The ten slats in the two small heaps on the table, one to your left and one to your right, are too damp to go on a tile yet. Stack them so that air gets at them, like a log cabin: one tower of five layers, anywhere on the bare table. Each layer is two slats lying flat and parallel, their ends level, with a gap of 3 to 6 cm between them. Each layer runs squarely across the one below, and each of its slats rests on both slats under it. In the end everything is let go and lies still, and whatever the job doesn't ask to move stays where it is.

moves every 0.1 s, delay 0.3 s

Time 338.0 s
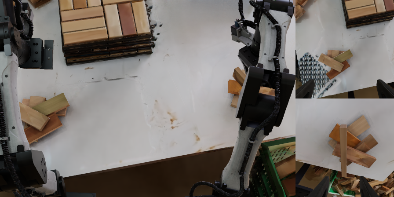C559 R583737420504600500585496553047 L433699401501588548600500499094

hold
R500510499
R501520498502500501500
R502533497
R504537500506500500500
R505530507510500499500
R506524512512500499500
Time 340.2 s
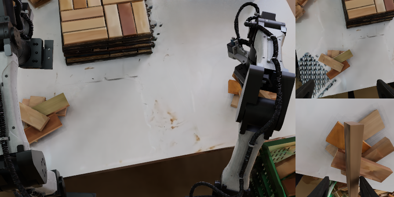C559 R583754417505600501585495553046 L433699401501588548600500499094

R501498504
R501498501
hold
hold
hold
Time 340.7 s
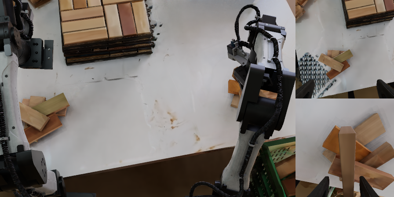C559 R583756418503600504585496553046 L433699401501588548600500499094

hold
R500499499499500500460
R500499499499500500460
R500499499499500500475
R500498499499500500487
R499499499499500500487
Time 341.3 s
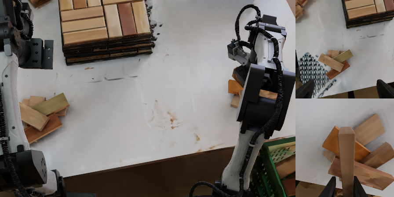C559 R583756418503600504585496553014 L433699401501588548600500499094

R500499499499500500487
R500495499 L498505500498497500476
R500491499 L495510500497493501476
R499485500 L490524500493485501487
R498481500 L486535500490477501500
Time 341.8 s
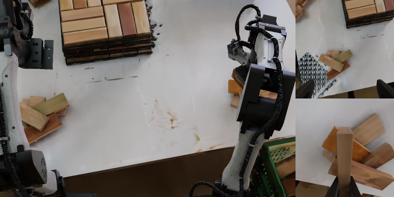C559 R583756418503600503585496553015 L433699401501588548600500499083

R480480498496504506490 L482542501487471501500
R462480495493508512490 L478544502487466501500
R436485491488514521490 L476546503486463501500
R415492488484517528490 L476547501486462500500
R402503484482521533490 L476547500486462499500
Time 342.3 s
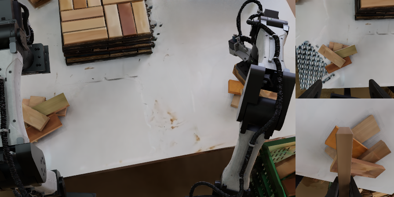C559 R581749419500600503586499551015 L429711401491594533598502522071

R399509484482523536490 L476547499486461498500
R398516484484525537490 L475547497487461497500
R398523485484526539490 L474547495487461496500
R401523493489526538490 L477544494488463495500
R404517503495525538490 L481541494488466494500
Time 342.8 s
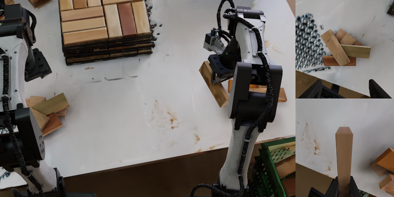C559 R549751415465593489587537532015 L422730403485598508580507560071

R422507511501522532490 L487531494491473494500
R438496516505518527490 L493523493493480494500
R461484520508513519490 L498512493496487496500
R476479519509508513490 L501507493497492497500
R485478515508504509490 L503505492496495497500
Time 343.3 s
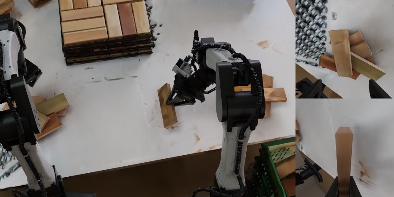C559 R519766408432572488573569500015 L414745403489599492554513583071

R488481508506502507490 L503505492496496497500
R490483504505501506490 L503505491496496497500
R490484503505500506490 L503505491495497497500
R492486502505499505490 L502505491495497497500
R494491501503499503490 L502504492496498498500
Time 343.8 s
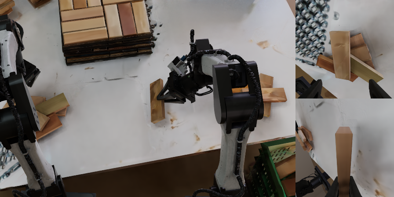C559 R515764412426567496567574497015 L413745404490599493550511586071

R497497499 L502501492497499498500
L502499493
R501502499 L502498495
L501498497
L501499499
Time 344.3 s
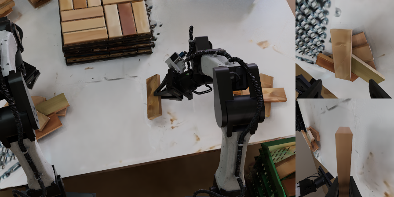C559 R512760412423564498564577501015 L414747403493599489548513587071

L500499500
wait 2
R501506500 L497509499506500498500
R501511500 L495519499512500494500
R501518500 L492528497520500492500
R501525500 L490528505528501492500
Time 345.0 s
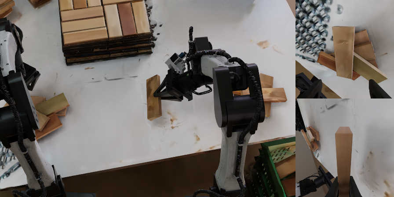C559 R512760412423564498564577500015 L414748401494599487547514587071

R501529500 L493525515527503496500
R501532500 L495522524523505500500
R501531499 L495514529518506502500
R501528499 L495508526514505503500
R501523500 L495508522511504503500
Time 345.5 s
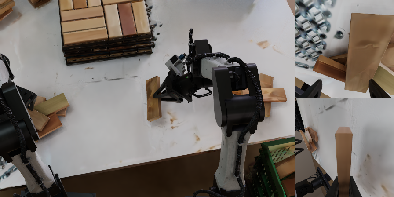C559 R512764413423564499564577502015 L414763392508600499543497590071

R501520499 L496509520510503503500
R502518498 L496509519509503503500
R502517497497500499490 L495508518508503503500
R502516497496500499490 L495508518508502503500
R502516496496500499490 L496508518507502503500
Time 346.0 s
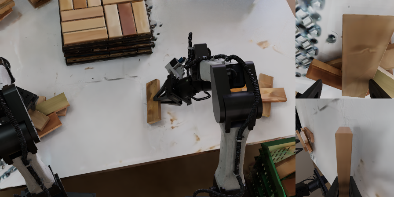C559 R512768413423564500564577503015 L414764393508600505545493589070

R502516496496500499490 L496508517507502503500
R502513497497500499490 L495508517507502503500
R501508498 L495508517507502503500
R502507498 L495508517507502503500
R502506497 L495508517507502502500
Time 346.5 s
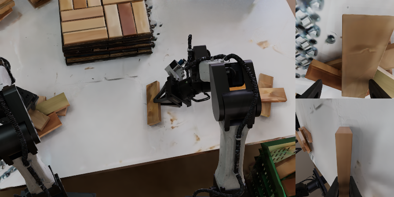C559 R512770413423564499563577502015 L414764393507600505545492589070

R502506497 L495508517507502503500
R502506497 L495508517507502503500
R502506498 L495508517507502503500
R502503499499500498509 L497503508503501501500
R501500501 L500498500500500500500
